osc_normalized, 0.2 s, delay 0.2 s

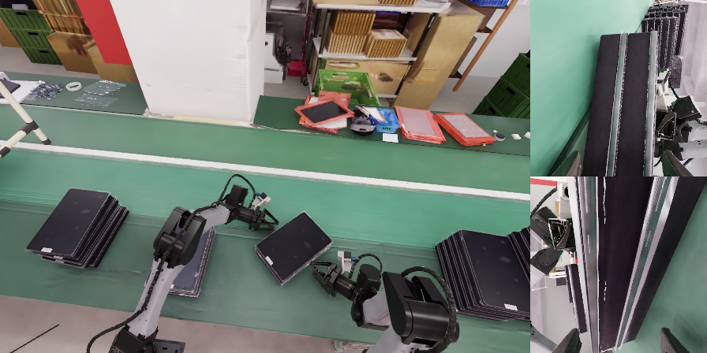R 290 -183 45, 53 80 -30, -11 -29 -95, 61. L 444 -27 50, -13 -96 -25, -17 -23 96, 61. Camera -42 -14 890, 66 4 -75, 10 -99 3

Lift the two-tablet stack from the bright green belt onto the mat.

[0.030, 0.028, 0.000, 0.000, 0.002, -0.005, -0.32, -0.028, -0.026, -0.002, 0.003, 0.004, 0.000, -0.34]
